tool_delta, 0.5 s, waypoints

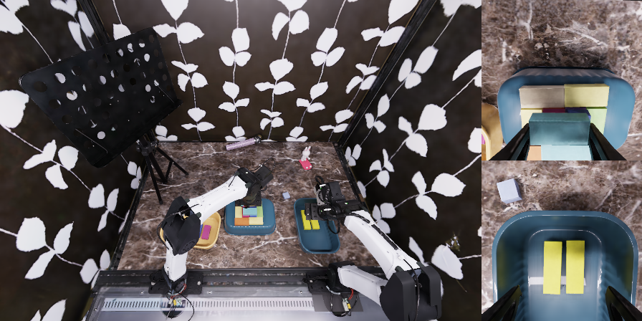R 339 804 351, -3 93 36, 100 3 1, 85. L 42 778 387, 1 98 21, 100 -1 1, 61. Camera 899, 1 78 62, 100 -2 0

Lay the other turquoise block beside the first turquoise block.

R500500500500500500500 L490507503499498500490
